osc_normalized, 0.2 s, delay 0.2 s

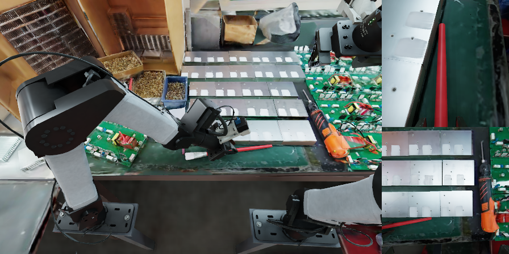R 274 -303 306, 45 0 -89, 0 -100 1, 92. L 217 -121 29, 13 -76 -63, -98 -18 1, 28. Camera -101 -17 567, 59 5 -80, 5 -100 -3

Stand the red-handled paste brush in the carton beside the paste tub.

[0.000, 0.000, 0.000, 0.000, 0.000, 0.000, -1.00, -0.003, 0.001, -0.040, 0.000, 0.000, 0.000, 0.42]
